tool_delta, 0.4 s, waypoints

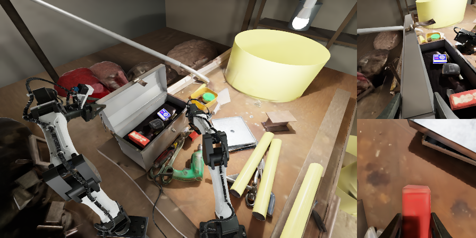R 149 799 643, 30 88 38, 65 11 -75, 38. L -347 460 515, 59 30 75, 73 19 -66, 43. Camera 846, 1 74 68, 100 -1 0

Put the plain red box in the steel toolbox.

R537499437499499500487 L500500500500500500477
